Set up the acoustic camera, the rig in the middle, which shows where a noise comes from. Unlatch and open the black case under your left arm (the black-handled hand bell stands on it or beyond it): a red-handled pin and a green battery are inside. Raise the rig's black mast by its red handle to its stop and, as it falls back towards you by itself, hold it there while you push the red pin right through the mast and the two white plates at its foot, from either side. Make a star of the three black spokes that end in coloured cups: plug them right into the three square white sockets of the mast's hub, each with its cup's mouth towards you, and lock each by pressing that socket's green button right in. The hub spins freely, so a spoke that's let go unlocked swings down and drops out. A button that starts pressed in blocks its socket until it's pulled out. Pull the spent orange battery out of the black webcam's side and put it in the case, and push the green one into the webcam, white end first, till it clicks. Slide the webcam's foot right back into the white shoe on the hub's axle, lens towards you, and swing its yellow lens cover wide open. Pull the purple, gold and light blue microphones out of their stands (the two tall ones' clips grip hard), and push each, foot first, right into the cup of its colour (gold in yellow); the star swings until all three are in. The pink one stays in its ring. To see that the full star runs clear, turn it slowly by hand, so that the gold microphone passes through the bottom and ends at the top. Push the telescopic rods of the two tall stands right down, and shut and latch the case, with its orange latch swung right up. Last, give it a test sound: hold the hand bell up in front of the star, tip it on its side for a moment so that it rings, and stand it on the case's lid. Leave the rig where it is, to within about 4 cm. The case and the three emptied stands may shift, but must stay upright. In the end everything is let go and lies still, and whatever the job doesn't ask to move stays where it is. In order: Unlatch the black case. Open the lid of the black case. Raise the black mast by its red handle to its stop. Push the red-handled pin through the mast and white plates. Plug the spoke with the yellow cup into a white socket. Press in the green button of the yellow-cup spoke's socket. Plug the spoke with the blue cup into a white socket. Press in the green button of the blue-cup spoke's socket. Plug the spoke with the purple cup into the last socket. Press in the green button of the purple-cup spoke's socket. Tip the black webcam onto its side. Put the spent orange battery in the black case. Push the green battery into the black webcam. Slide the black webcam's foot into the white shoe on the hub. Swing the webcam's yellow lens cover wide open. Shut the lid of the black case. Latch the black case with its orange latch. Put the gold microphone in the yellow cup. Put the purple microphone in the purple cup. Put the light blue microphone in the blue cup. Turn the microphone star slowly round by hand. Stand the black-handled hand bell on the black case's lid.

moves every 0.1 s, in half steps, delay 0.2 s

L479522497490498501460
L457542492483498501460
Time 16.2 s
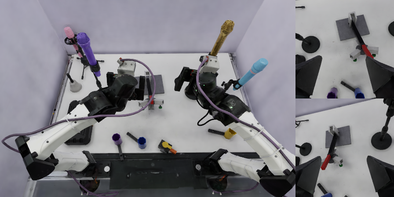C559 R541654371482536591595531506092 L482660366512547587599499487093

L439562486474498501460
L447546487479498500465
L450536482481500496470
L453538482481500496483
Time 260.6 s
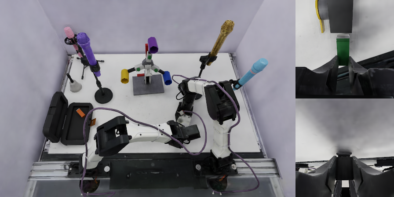C559 R544735352484590461593501464032 L536729327516591538593498464022

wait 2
L498504501503500500490
L497508505506500500490
L497508505
L495508504
L492510499
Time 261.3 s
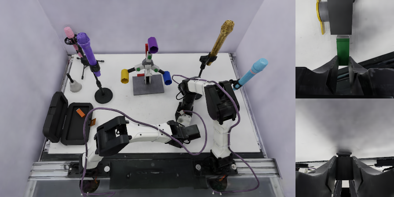C559 R544735352484590461593501464032 L537729328517590540593498465022

L490512498
L489512496
L489512496
L489512496
L490510495
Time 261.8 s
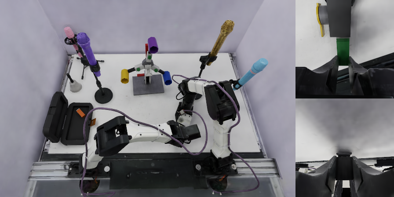C559 R544735352484590461593501464032 L537729329517590541593498464022

L495506497
L497502497
hold
hold
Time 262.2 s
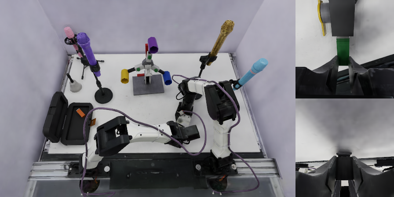C559 R544735352484590461593501464032 L536730328516590540593500464022

hold
L501500502503500500490
L503502503506500498490
L504502505
L504502507
L508496509
L510496512
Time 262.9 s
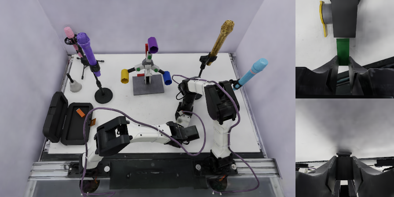C559 R544735352484590461593501464032 L535731329516589542594500465022

L511496517
L513496518
L517494523
L518488524
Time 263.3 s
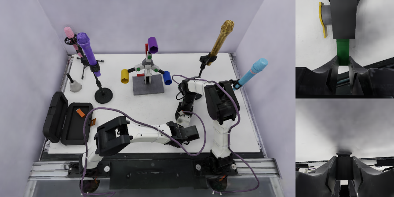C559 R544735352484590461593501464032 L535731329515589542593501464022

L521484522500498494490
L521482519502498493490
L521480519501496492490
L522480520501496492490
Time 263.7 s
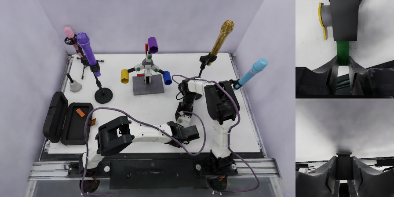C559 R544735352484590461593501464032 L535732330514590542593503463022

L521482519501496492490
L521482519502496490490
L521482519504498489490
L520484517505498490490
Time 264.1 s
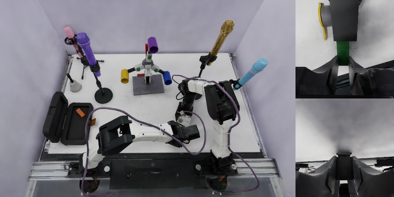C559 R544735353484590461593501464032 L535732330513591540593503463022

L520484517505498490490
L519486516506498492490
R499498496 L515488511506498492490
R498498494 L511492509506500495490
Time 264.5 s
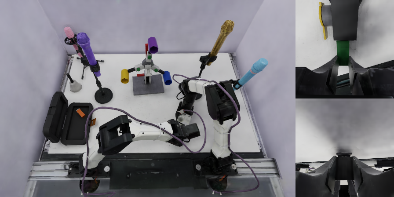C559 R544735354484591462593501463032 L536731331514591540593501464022

R498498494 L511492509506498495490
R496496493 L511492509506498495490
R498496494 L511492509505498493490
R498498494 L509492508503498495490
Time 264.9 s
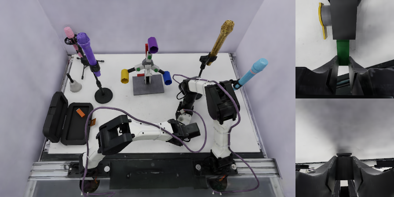C559 R544736354484591462593501463032 L536731331514591540593501463022

R499498493 L509494508505498496490
R499498493 L508494506505498496490
R498498491 L506494508
R498498491 L506494508
R498498491 L506494508
R498496491 L505494506
R498496491 L505494506
R497496490 L505494506
R497496490 L505496506
R497496490 L505496506
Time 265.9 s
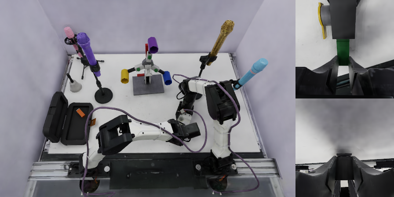C559 R545736354485592463593500464032 L537731331515590541593501464022

R497496490 L504494505
R497496490 L504496505
R497496490 L504496505
R497496490 L504496505
R497496490 L504496505
R497496490 L504496505
R497496490 L502496499
R497496490 L499496493
R497496490 L495498488502500499490
R497496490 L494498484
R497496490 L490500479
R497496490 L488500473498500501490
R497496490 L484502474
R497496490 L482500476
R497496490 L479502476
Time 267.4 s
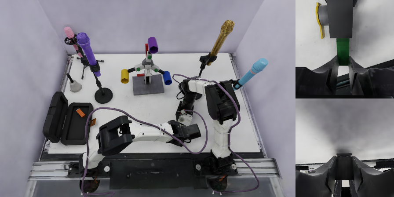C559 R545736354485592463593500464032 L538731331516589542593500464022

R497496490 L479502476
R497496490 L479502476
R497496490 L478502477495500504490
R497496490 L478502477495500504490
R497496490 L479502478494502505490
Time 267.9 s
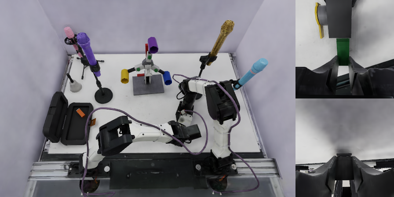C559 R545736354485592463593500464032 L538731331517588544593500464022

R497496490 L480508470488504508490
R497496490 L480508473488504510490
R498496491 L479506476489504509490
R498496491 L479506478489504509490
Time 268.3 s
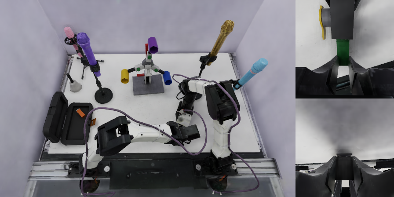C559 R545736354485592463593501464032 L538730332518587546594498466022

R499496493 L482508479489504509490
R502496493 L486510483491504508490
R503496495 L487512488494502508490
R502496496 L489514491495502507490
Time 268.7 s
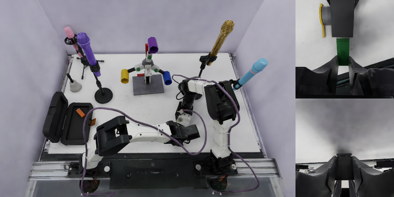C559 R544736353484591462593501464032 L537729330518588543594498466022

R502496496 L492514494497502505490
R502496496 L496512495
R502496496 L497510497
R502496496 L497510500
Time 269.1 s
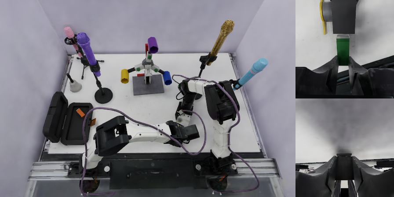C559 R544736353484591462593501464032 L536729329517589541594499465022

R502496499 L497510500
L497510500
L497510500
L497510500
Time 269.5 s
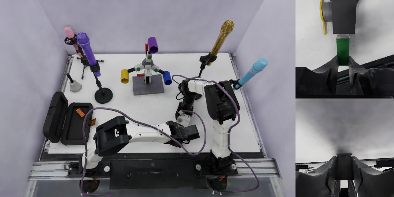C559 R544736353485591461593500464032 L536729329517590541594499465022

L498508501
L498508501
L498506501
L498506501
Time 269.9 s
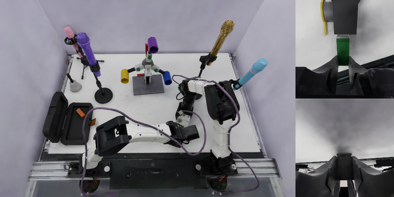C559 R544736352485591461593500464032 L535730329516590541594499465022

L501506502
L501504502
L501504502
hold
hold
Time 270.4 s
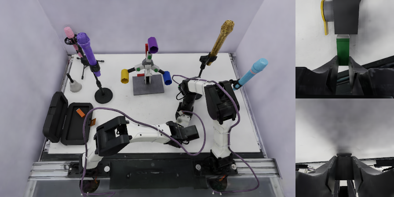C559 R544736352485591461593500464032 L535731329515590541594500465022

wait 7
L504490499493500504490
L509482498484500506490
L509480498484502503490
L506480495486502502490
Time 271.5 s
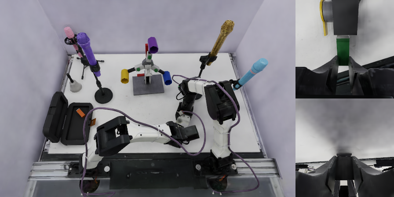C559 R544736352485591461593500464032 L536731328515590540594500465022

L493486498491500502490
L493486501494500502490
L497484503
L498484504
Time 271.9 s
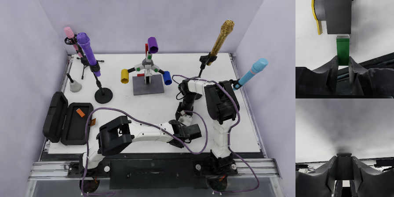C559 R544735353485591461593500464032 L537730327514592536593499464022

L501484504
L503486503
L501490502
L502494499
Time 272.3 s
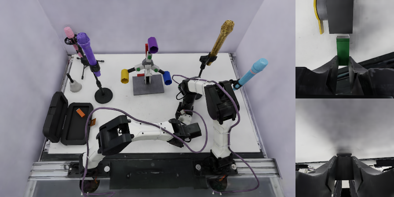C559 R544735353485591461593500464032 L537729328514593535593499464022

L502494499
L503494500
L503494500
L503494500
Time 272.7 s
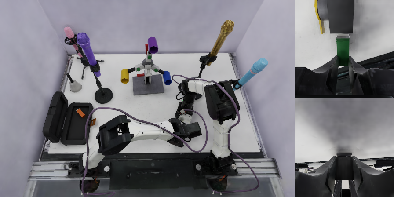C559 R544735353485591461593500464032 L536729328513593534593500464022

L503494500
L503496500
L503496500
L503496500
L503496500
L501494504
L501494507
L501494507
L501494507
L501494507
L502494506
L501494504
L503494503
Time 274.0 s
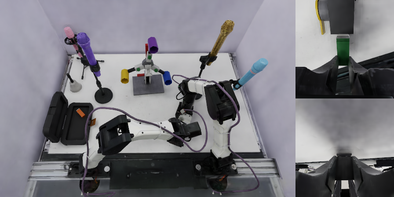C559 R544735353485591461593500464032 L536729328513593534593500464022

L503494500
L503496500
L503496500
hold
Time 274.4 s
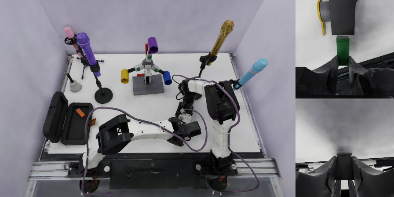C559 R544735353485591461593500464032 L536729329514593534593500464022

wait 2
L503500503
L504500505
L503500503
hold
L501504504
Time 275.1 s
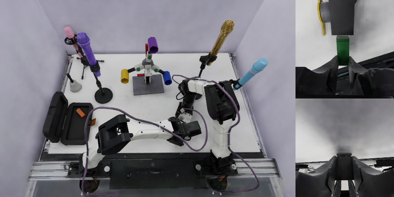C559 R544735353485591461593500464032 L537728329515593535593499464022

L502504506
L503504510
L503506513
L502510514
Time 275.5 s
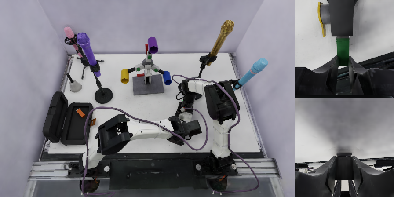C559 R544735353485591461593500464032 L537727330515592535593498464022

L503512519
L505514525
L505516527
L505520527504496505490
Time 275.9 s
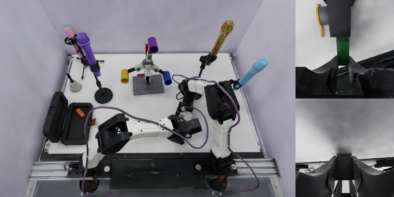C559 R544735353484591461593501464032 L538726330516593533593497463022

R502500496 L503524526507496505490
R500500494 L502526524507496505490
R500500494 L502528524507496505490
R500500494 L502528524507496505490
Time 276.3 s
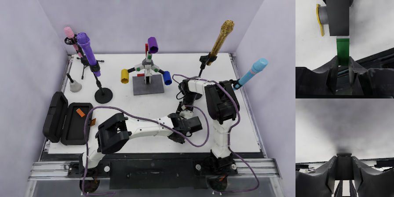C559 R544735353484591462593501464032 L538725330517593532593496463022

R500500494 L501526523507496505490
R501498492 L501522520508496504490
R501498492 L501512520507496502490
R501498492 L503502519507496499490
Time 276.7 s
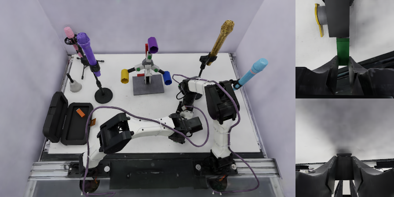C559 R544736354484591463593501464032 L538728331514594532593499463022

R499498490 L504496517507496496490
R499498490 L504494517507496496490
R501498492 L504494517507496496490
R501498492 L504494515507496496490
R501498492 L504494515506496498490
R501498492 L504496515506496498490
R501498492 L504494515506496498490
R501498492 L504496515506496498490
R501498492 L504496515506496498490
R501498492 L504494515506496498490
R501498492 L501496507
R501498492 L499496498503498497490
R501498492 L498498494
R501498492 L498498494
R501498492 L494498490
R501498492 L491498484502500499490
R501498492 L490498479
R501498492 L489494475500500500490
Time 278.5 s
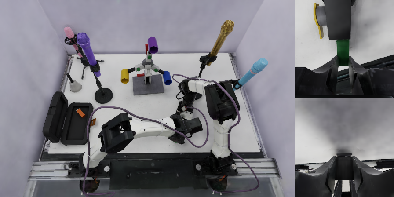C559 R544736354484591463593501464032 L537730331513594532593500463022

R501498492 L491492474
R501498492 L492490475
R499498493 L492490475
R500498494 L491490477
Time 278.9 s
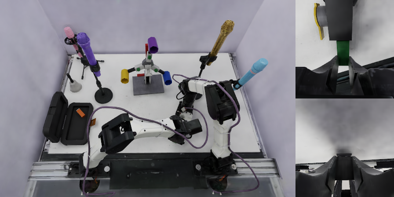C559 R544736354484591463593501464032 L537730331513593533593500464022

R500498494 L491490477
R500498494 L491490477
R500498494 L491490477
L492490481
L491492486
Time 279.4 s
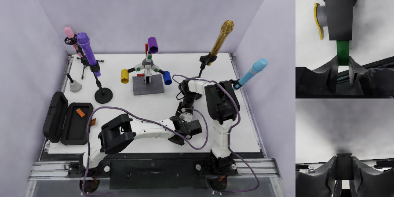C559 R544736353484591461593500463032 L537730330514593534593500463022

R499502508 L491494489
R499502511 L491496492
R499504511 L492498494
R499504511 L494498492
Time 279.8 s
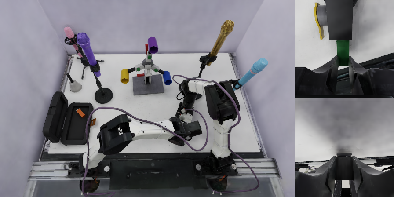C559 R544735352484590459593500463032 L537729329514593534593499463022

R499504511507500499490 L495500494
R499504511507500499490 L495502494
R500504513507500499490 L495502494
R500504513507500499490 L498502494
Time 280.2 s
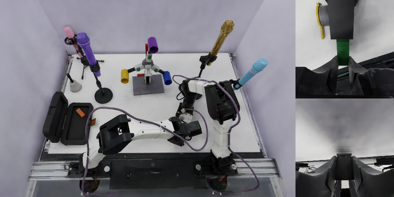C559 R544735351484590459593500463032 L537729329514593534593499463022

R500504513506500500490 L498502494
R500504513 L498502494
R500504513 L498502494
R500504513 L499502496
R501504510 L499502496
R501504510 L499502496
R501504510 L500502494
R501504510 L500502494
R501504510 L500502494
R499502508 L500502494
